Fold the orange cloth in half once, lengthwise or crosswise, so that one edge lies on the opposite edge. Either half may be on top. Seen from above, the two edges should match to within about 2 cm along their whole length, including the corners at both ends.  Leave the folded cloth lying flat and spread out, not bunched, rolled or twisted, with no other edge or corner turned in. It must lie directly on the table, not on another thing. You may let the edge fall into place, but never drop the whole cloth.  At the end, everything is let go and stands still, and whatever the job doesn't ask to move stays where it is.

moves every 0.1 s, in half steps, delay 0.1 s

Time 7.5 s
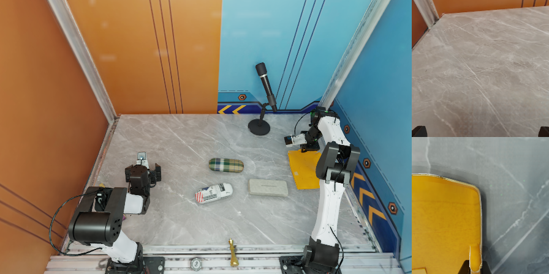C549 R618713410498599511504489599009 L430703383480539590598514516093

R511358485568500499492
R512356479574500498492
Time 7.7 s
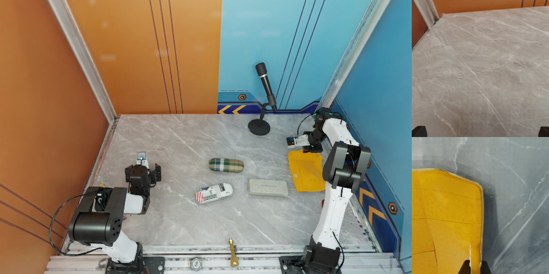C549 R618706405497598521505479598009 L430703383480539590598514516093

R511390481564500497492
R508420493552498498492
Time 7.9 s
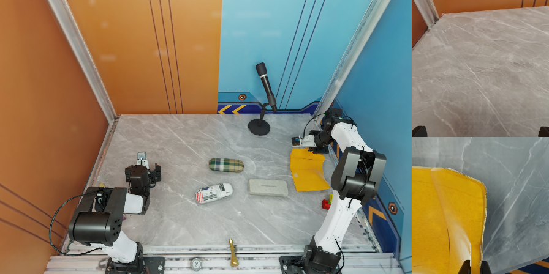C549 R618698400497594535506466594009 L430703383480539590598514516093

R507444508540496499492
R505460508530496500492
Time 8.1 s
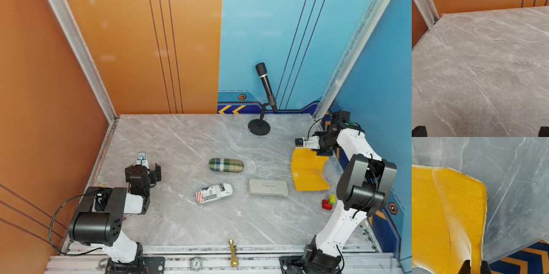C549 R619693398497590544506456590009 L430703383480539590598514516093

R506460502526498498492
R506456500524500496492
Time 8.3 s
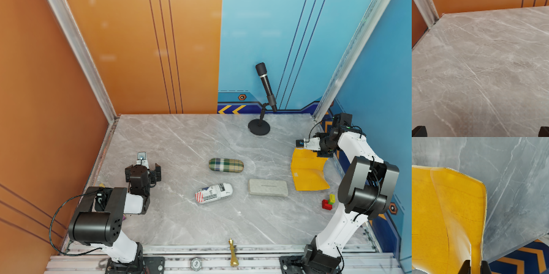C549 R619693397496588548506453588009 L430703383480539590598514516093

R504452498524500496492
R504454498524500496492
